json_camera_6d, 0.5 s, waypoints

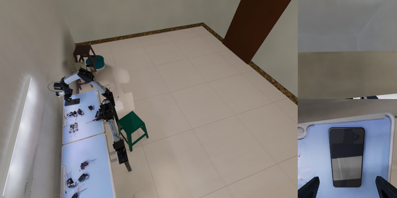R -857 -8 1573, -16 64 75, -21 -76 61, 92. L -533 197 1477, -76 62 20, 42 70 -58, 40. Camera 1466, 0 -62 -79
{"right": {"position": [-0.857, -0.008, 1.573], "rotation": [-0.964, 0.064, -0.258, -0.214, -0.765, 0.608], "gripper": 0.092}, "left": {"position": [-0.533, 0.197, 1.477], "rotation": [0.501, 0.350, 0.791, 0.422, 0.700, -0.577], "gripper": 0.040}}

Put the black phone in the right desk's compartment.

{"right": {"position": [-0.857, -0.008, 1.573], "rotation": [-0.963, 0.064, -0.261, -0.215, -0.766, 0.606], "gripper": 0.092}, "left": {"position": [-0.453, 0.182, 1.420], "rotation": [0.576, 0.315, 0.755, 0.370, 0.723, -0.584], "gripper": 0.045}}
